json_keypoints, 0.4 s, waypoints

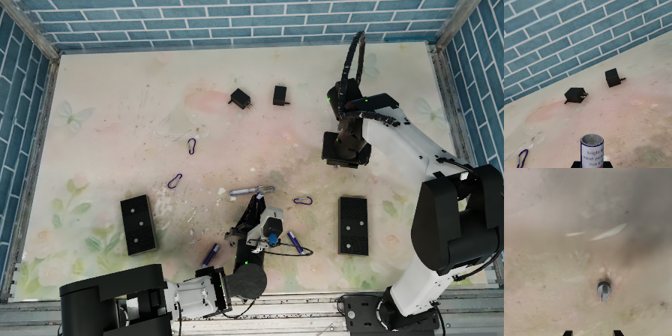R 347 -218 51, 1 2 -100, -18 -98 -2, 23. L 233 -18 131, 99 -16 -5, -17 -91 -37, 12. Camera 52 -13 828, 35 0 -94, -3 -100 -2
{"right": {"points": [345.9, -220.5, 170.9, 350.4, -196.6, 51.5, 342.6, -238.8, 50.5]}, "left": {"points": [114.3, 1.2, 137.0, 229.8, -33.2, 125.3, 235.3, -3.6, 137.2]}}

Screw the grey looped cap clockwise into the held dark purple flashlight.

{"right": {"points": [347.1, -224.6, 161.4, 349.7, -202.8, 41.4, 341.9, -246.2, 41.5]}, "left": {"points": [114.1, 1.0, 136.5, 230.5, -28.5, 127.1, 234.0, -10.2, 134.3]}}
